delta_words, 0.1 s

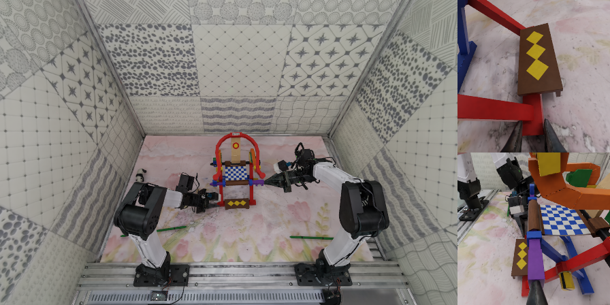R 166 720 432, -96 29 -4, -4 0 100, 0. L -53 859 401, 83 55 12, 0 22 -98, 23. Camera 881, 0 77 64, 100 0 0

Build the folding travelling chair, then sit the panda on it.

R right 22 down 12 away 18 tipnear 1 tipright 1 open 14 L right 0 tipaway 0 close 2
